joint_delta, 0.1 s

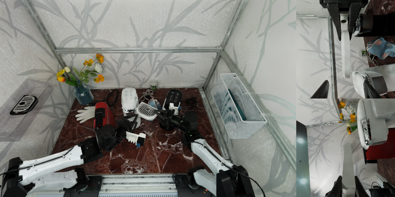R joints 15 63 30 35 -46 99, 285 -103 292, 48 88 2, -10 8 -99, 16. L joints -61 63 45 8 -23 86, 234 6 308, 77 -61 -17, -13 11 -99, 55. Camera -120 -58 903, 64 0 -77, -1 -100 -1

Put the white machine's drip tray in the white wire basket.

R459482549411495434484 L500500500500500500501
